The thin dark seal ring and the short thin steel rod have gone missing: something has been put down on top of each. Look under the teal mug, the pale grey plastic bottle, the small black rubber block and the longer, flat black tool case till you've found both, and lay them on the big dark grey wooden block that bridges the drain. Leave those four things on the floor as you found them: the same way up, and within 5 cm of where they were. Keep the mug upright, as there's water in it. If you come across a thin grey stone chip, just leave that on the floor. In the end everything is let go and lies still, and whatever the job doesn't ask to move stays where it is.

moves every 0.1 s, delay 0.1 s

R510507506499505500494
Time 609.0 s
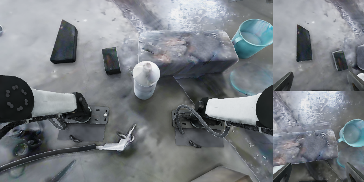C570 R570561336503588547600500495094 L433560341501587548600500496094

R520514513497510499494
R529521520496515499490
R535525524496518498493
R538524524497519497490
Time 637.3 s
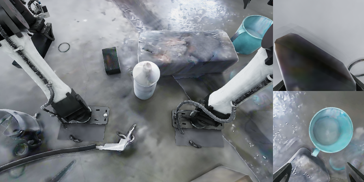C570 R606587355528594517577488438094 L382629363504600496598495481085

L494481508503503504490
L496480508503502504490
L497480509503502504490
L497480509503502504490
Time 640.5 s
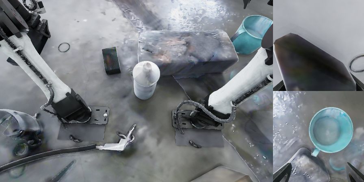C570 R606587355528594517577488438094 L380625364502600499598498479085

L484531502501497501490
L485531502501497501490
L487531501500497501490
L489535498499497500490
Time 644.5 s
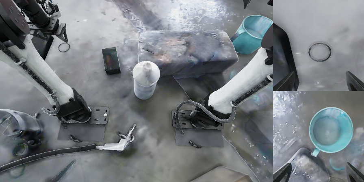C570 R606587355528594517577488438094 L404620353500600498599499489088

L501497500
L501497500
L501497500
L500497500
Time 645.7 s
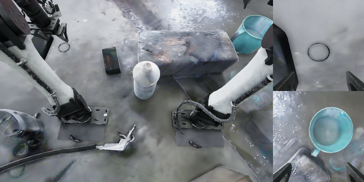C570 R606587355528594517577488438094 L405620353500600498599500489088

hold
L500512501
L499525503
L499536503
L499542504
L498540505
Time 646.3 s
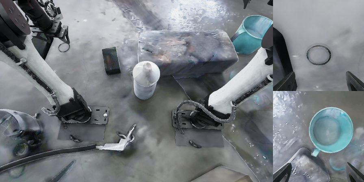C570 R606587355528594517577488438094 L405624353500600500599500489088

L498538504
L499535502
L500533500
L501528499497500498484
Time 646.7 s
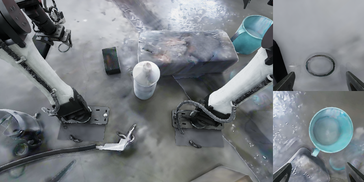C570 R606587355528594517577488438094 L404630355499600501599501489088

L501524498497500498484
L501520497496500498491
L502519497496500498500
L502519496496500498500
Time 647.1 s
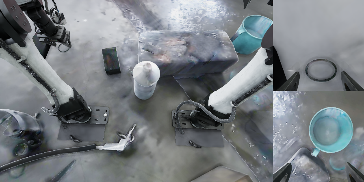C570 R606587355528594517577488438094 L404632355499600502599502489072

L502519496496500498500
L502516495496500498472
L500500500500500500472
L500500500500500500486
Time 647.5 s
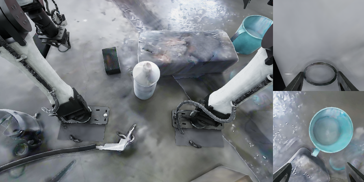C570 R606587355528594517577488438094 L404634355499600501599501489058

L500500499500500500488
L500501499500500500488
L500502497498500499488
L500503495496500499490
L502488495497500499490
L503472495497500499490
L519458493497504499490
L535446492499507500490
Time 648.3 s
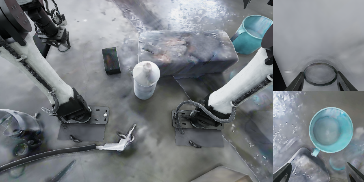C570 R606587355528594517577488438094 L404632355500600499599500489056

L552441488500510500490
L558440485501511500490
L558443482500511499490
L556447479498510499490
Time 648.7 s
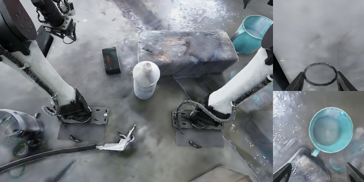C570 R606587355528594517577488438094 L420617355499600502597501475056

L554450479498509499490
L552449481499508499490
L546454481500506499490
L541460481500505499490
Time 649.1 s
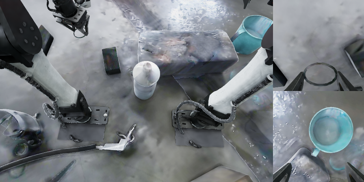C570 R606587355528594517577488438094 L439605352500600502592501462056

L538467481499504499490
L538471482499504498490
L539474484500504498490
L539476484501505498490
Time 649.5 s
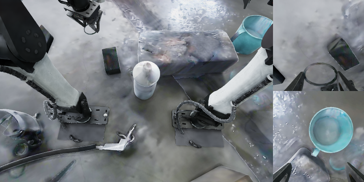C570 R606587355528594517577488438094 L452599349500600502589501454056

L540479484502505498490
L540480485502504498490
L540482486503504498490
L540483488503504497490
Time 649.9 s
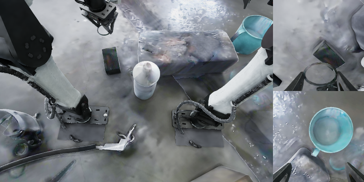C570 R606587355528594517577488438094 L467597346501600503584501446056

L539485488503504497490
L539486490503504497490
L541488492502504497490
L542491494502504498490
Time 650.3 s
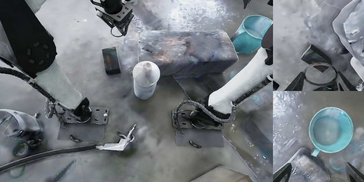C570 R606587355528594517577488438094 L480594342503600505579501439056

L542495494501504498490
L541498493500504499490
L541497494501504499490
L542495496501504498490
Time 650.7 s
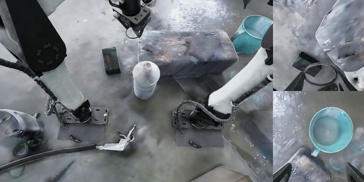C570 R606587355528594517577488438094 L492594340505600506575501433056

L542495496501504498490
L541496496501504499490
L526497496
L522499495500502500490
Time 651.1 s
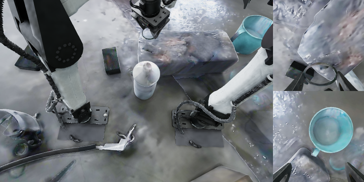C570 R606587355528594517577488438094 L509593338508599508569500427056

L519499496500501501490
L522498497500502500490
L517499497
L507504497498501503490
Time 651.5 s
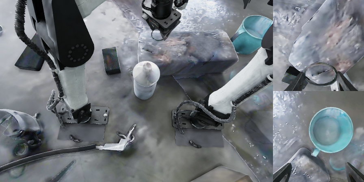C570 R606587355528594517577488438094 L517594337510599509566500425056

L500507499498500503490
L499509500498500504490
L499510499498500503490
L499512499498500504490
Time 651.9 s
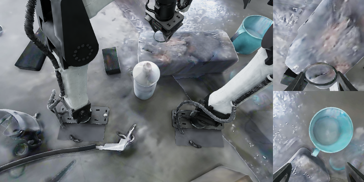C570 R606587355528594517577488438094 L518595337509599508565500424056

L500513499497500504490
L500515498497501504490
L500514498497501504490
L499510498498501503490
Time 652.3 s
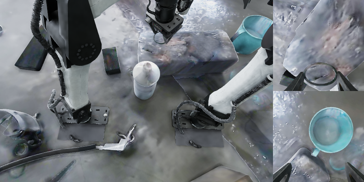C570 R606587355528594517577488438094 L518598337507600506565500424056

L499507498
L499506498
L499506499
L499506499
L499505499
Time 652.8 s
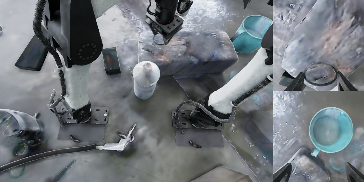C570 R606587355528594517577488438094 L518598337506600505565500424056

L499503499
hold
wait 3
L498506500
L498511500501500501490
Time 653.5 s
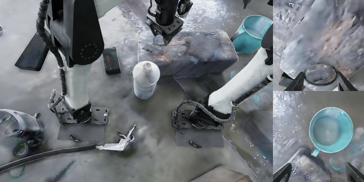C570 R606587355528594517577488438094 L518600336505600504565500424056

L499513501
L502508504504500498490
L505503506505500496490
L505500507505500496490
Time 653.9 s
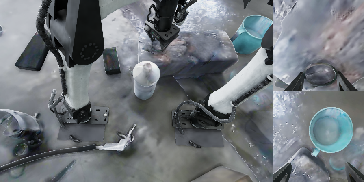C570 R606587355528594517577488438094 L516606334501600501565500424056

L505494507505500495538
L505494507505500495538
L506495506504500495525
L506495502502500495500
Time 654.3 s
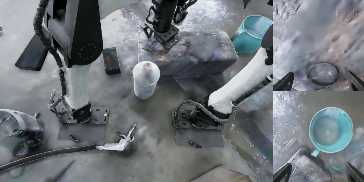C570 R606587355528594517577488438094 L516606336501600504565502424092

L506495502502500495500
L506495502502500495500
L504479503503499495500
L502462503503499495500
L488446507504497494500
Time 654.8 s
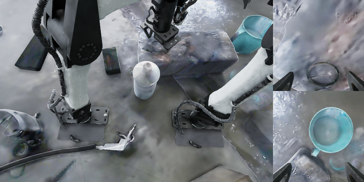C570 R606587355528594517577488438094 L516606336502600504565502424093

L473436509506494493500
L457443506504493495500
L449448506504492496500
L449458506504493497500
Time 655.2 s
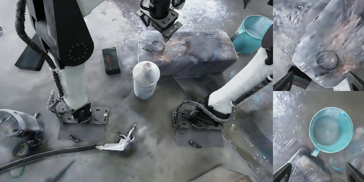C570 R606587355528594517577488438094 L512593340509599511569502427093

L450469504503494499500
L449481503501495501500
L448487504500495502500
L447489505501495502500
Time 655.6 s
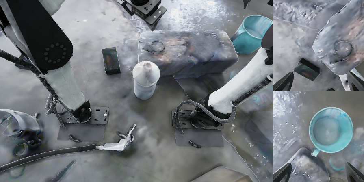C570 R606587355528594517577488438094 L499586344510598515574503433093

L447488505501495502500
L450487505502496501500
L451487506502496501500
L451488505502496501500
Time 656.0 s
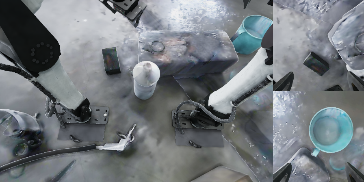C570 R606587355528594517577488438094 L486586347507599515578504438093

L452489505502496501500
L452489505503496501500
L452488505503496501500
L454488505503496501500
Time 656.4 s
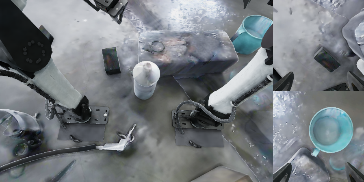C570 R606587355528594517577488438094 L471586350504599516582505443093

L455487506503496500500
L455488506503496500500
L456488506503497500500
L456489506503497501500
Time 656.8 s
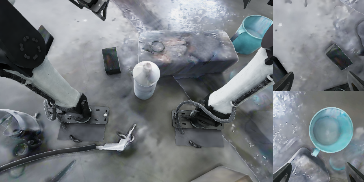C570 R606587355528594517577488438094 L454585354502599516586507449093

L457490507503497501500
L457492509503496501500
L457494511503496500500
L458498514502496500500
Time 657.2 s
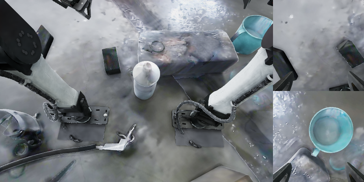C570 R606587355528594517577488438094 L441585355499599516589508455093

L458501517502496500500
L458504518502496500500
L458505517502496500500
L458506516501496500500
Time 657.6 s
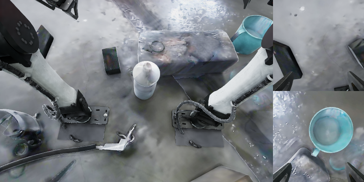C570 R606587355528594517577488438094 L427589358498599514591507460093

L459508517501496500500
L458510516501496500500
L457511516500496500500
L458510515500496500500
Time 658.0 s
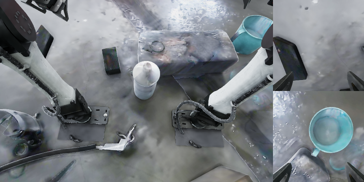C570 R606587355528594517577488438094 L415595361498599511594506465093

L457510515500496500500
L457511513500495500500
L457511513500495500500
L457512512499495500500
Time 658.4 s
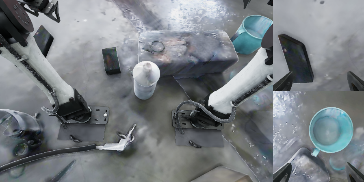C570 R606587355528594517577488438094 L403600364498600508595505470093

L457512511499495500500
L457513509498495500500
L458513507497494500500
L470508502497496499500
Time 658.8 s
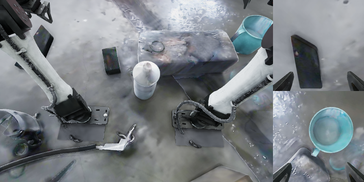C570 R606587355528594517577488438094 L390606370497600508597505476093

L476509497496496499500
L480510494494497498500
L479511495495497499500
L482510494495497499500
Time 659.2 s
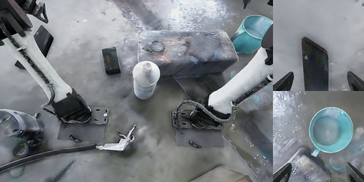C570 R606587355528594517577488438094 L382610373496600508598505479093

L488511490494498498500
L490508493496498499500
L492508493496499499500
L491508493496499500500
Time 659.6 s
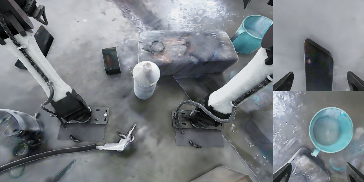C570 R606587355528594517577488438094 L380614374497600506598504480093

L491510494497499500500
L490511495497499500500
L489511496497498500500
L490512495497498500500
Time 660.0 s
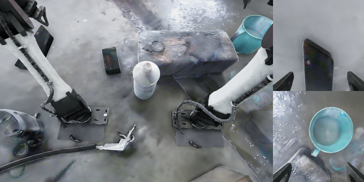C570 R606587355528594517577488438094 L380615374498600505598503480093

L490510495497498500500
L490505495
L490504495
L490504495
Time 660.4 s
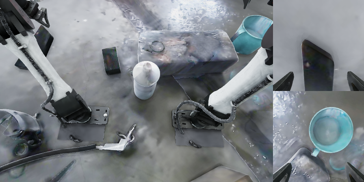C570 R606587355528594517577488438094 L380617374499600504598502480093

L490504495
L490503495
L490501496
L493498498
L497497499
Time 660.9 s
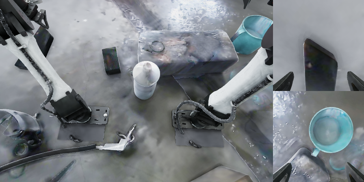C570 R606587355528594517577488438094 L377619373498600503598502481093

L501498499
L502500497
L503501497
L503501498
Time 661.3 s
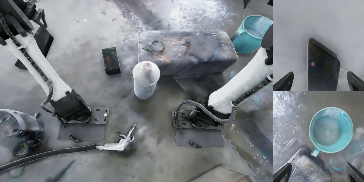C570 R606587355528594517577488438094 L376618373497600504598504482093

L503501498
L503501498
L503501498
L502501499
L501501499
hold
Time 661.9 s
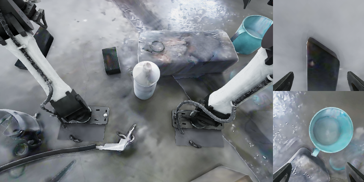C570 R606587355528594517577488438094 L377618373497600503598503482093

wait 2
L502505501499501499500
L504510503498502498500
L507513506497503498500
L510513509498504498500
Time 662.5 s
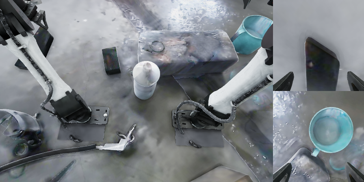C570 R606587355528594517577488438094 L377620372499600501598502481093

L510514508499504499500
L509515507
L505519505
L502523506
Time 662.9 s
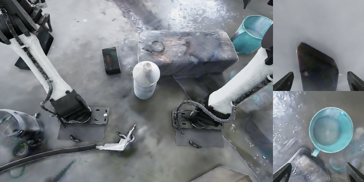C570 R606587355528594517577488438094 L379625373501600497598498478093

L495519498503500502500
L489515489504499502500
L488507482505499502500
L500500500500500500500
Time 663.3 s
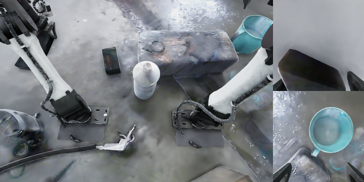C570 R606587355528594517577488438094 L380633371501600494597497477093

L500500500
L499499505
L502500499
L503499497
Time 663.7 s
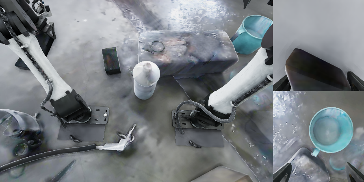C570 R606587355528594517577488438094 L379633371501600495597498477093

L503499498
L503495497501499499500
L502490496503498499500
L501490491503498499500
L502490487503499499500
L501490490504499499500
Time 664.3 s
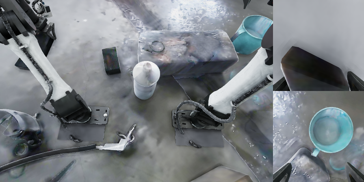C570 R606587355528594517577488438094 L379633369501600494597498477093

L497491492505499500500
L496491492505499500500
L496491491505499500500
L496491492505498499500
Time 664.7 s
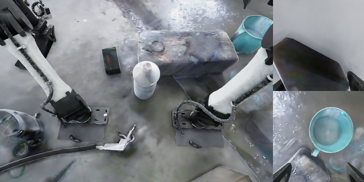C570 R606587355528594517577488438094 L379633366501600494597498476093

L496492493505498499500
L496492493505498499500
L496493494506499500500
L497493496505499500500
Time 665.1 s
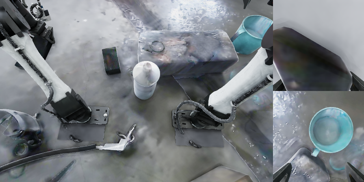C570 R606587355528594517577488438094 L379633363501600495597498477093

L498493498505499500500
L498492500505499499500
L498493500505499499500
L498492500505499499500
L499493501505498499469
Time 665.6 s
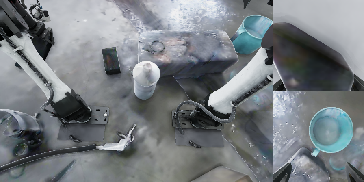C570 R606587355528594517577488438094 L378633362501600495597498476093

L499493501504498500469
L501493502503499500477
L501493502502499499477
L501493502502499500477
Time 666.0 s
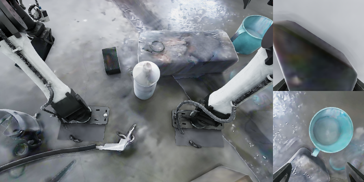C570 R606587355528594517577488438094 L378633362501600497597498477087

L501493501
L501493501
L500494502
L499494503
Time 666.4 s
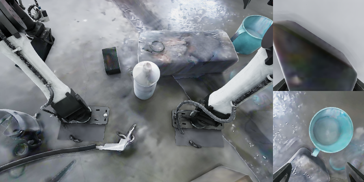C570 R606587355528594517577488438094 L378633362502600498597497477087

L499495502
L499495502
L499495502
L499496502
